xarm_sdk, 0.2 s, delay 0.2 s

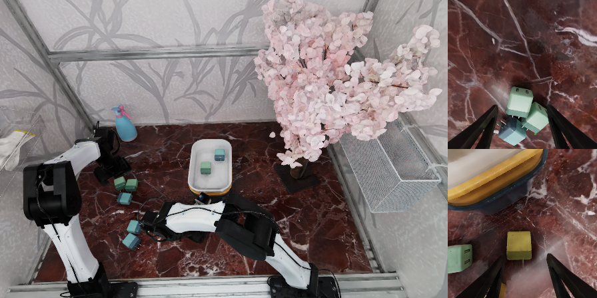R 212 16 43, 44 -32 -84, -55 -83 3, 67. L 412 356 51, 14 11 -98, 63 -78 0, 74. Camera -122 -76 873, 63 0 -78, -3 -100 -2
right.set_servo_cartesian([212.3, 15.8, 42.7, 178.2, -32.7, -32.4])
right.set_gripper_position(613)
left.set_servo_cartesian([411.7, 355.8, 51.0, 179.8, -10.2, 38.9])
left.set_gripper_position(681)

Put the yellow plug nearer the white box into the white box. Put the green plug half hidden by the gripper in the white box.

right.set_servo_cartesian([232.5, 11.7, 19.6, 179.9, -32.4, -32.9])
right.set_gripper_position(614)
left.set_servo_cartesian([411.2, 357.0, 21.2, 180.1, -9.9, 38.8])
left.set_gripper_position(684)
